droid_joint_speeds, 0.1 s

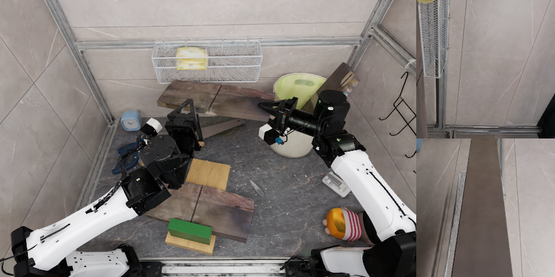R joints 11 75 73 -5 -44 -93, 367 -118 415, 57 82 -9, 10 4 99, 19. L joints -56 66 68 8 -44 -91, 292 84 477, 97 -20 12, -9 17 98, 53. Camera -134 34 876, 64 1 -77, 0 -100 -2

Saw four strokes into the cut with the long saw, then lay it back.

[0.00, -0.01, 0.02, -0.07, 0.05, -0.02, 1.00, 1.00, -0.60, -0.64, -0.65, 1.35, 0.73, 0.45]
